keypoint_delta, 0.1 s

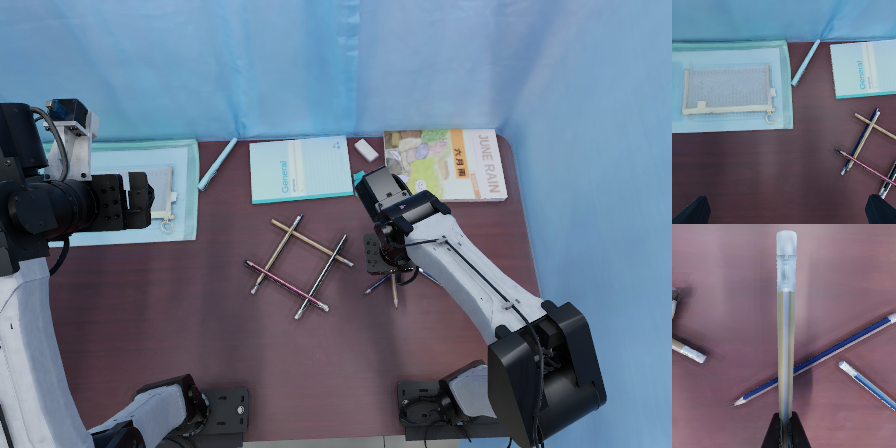R 109 797 230, 3 100 6, 100 -3 8, 6. L -289 553 248, 0 87 50, 100 -1 3, 95. Camera 867, 1 93 36, 100 -1 0

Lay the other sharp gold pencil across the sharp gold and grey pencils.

R446493523499500485482501501 L500500500
